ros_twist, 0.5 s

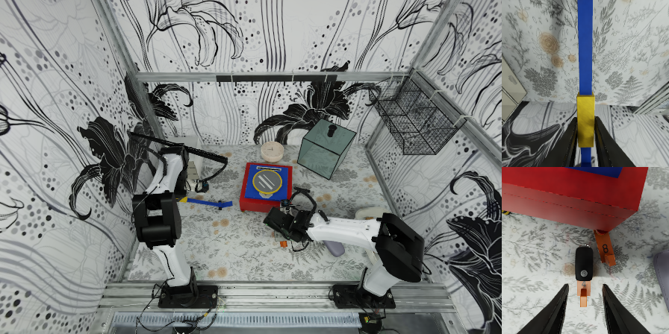R 218 -47 67, 41 2 -91, 6 -100 1, 50. L 330 386 143, -6 28 -96, -99 -14 3, 20. Camera -137 80 901, 63 1 -77, 0 -100 -1

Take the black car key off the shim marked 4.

right_twist: {linear: {x: 0.000, y: 0.000, z: 0.000}, angular: {x: 0.00, y: 0.00, z: 0.00}}
right_gripper: {position: 0.050}
left_twist: {linear: {x: 0.109, y: -0.001, z: -0.004}, angular: {x: 0.03, y: 0.01, z: -0.14}}
left_gripper: {position: 0.004}
